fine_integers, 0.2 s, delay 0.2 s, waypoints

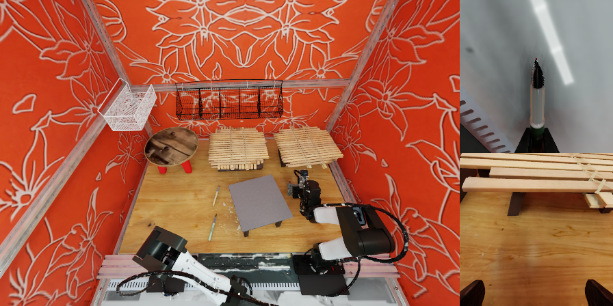R 356 -296 73, 89 -7 -46, -2 -99 11, 93. L -122 47 13, -1 -3 -100, -90 43 0, 10. Camera -159 35 909, 66 2 -75, 0 -100 -3
35591,-29632,7259,25938,542,15749,9260,-12154,4662,1284,16680,-26328,254,1010

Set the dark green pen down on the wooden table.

35598,-29630,7271,25935,541,15755,9260,-12138,4668,6723,16718,-26343,175,0
